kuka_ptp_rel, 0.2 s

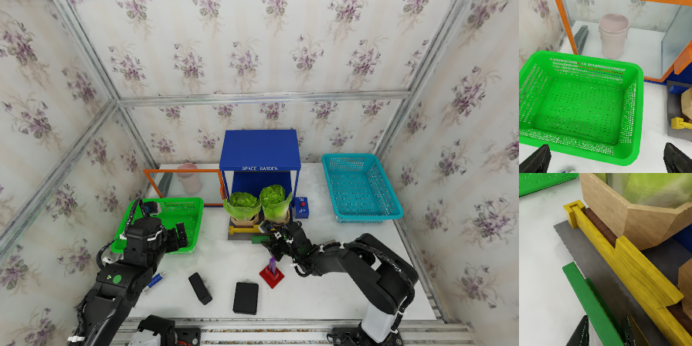R joints 40 106 38 31 -12 -9, 310 -6 39, 49 66 -57, 81 -59 2, 30. L joints -12 47 50 -44 -19 -15, 256 302 243, 78 17 -60, 21 -98 -1, 96. Camera -60 -4 860, 66 2 -75, 0 -100 -3

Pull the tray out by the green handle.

R: PTP_REL {A1 -0.48, A2 0.55, A3 1.08, A4 -0.27, A5 -0.28, A6 -0.21}
R: GRIP(47.1)
